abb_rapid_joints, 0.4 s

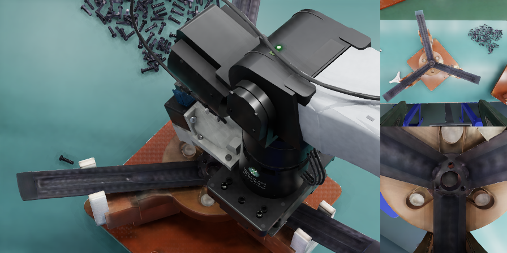R joints 52 102 84 -74 0 -5, 195 -57 123, -2 -1 -100, 84 -54 -1, 32. L joints 13 77 99 -85 7 10, 272 350 316, 48 -2 -88, 0 -100 2, 92. Camera -95 -25 836, 45 6 -89, 16 -99 1
T_ROB_R: MoveAbsJ [52.4,101.8,84.2,-73.8,-0.3,-4.8], vmax, fine, tool0;
T_ROB_R: g_MoveTo 31.5;
T_ROB_L: MoveAbsJ [12.7,76.7,99.3,-84.8,7.0,10.3], vmax, fine, tool0;
T_ROB_L: g_MoveTo 92.2;

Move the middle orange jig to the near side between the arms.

T_ROB_R: MoveAbsJ [53.2,102.6,77.0,-65.5,-0.2,-2.8], vmax, fine, tool0;
T_ROB_R: g_MoveTo 0.0;
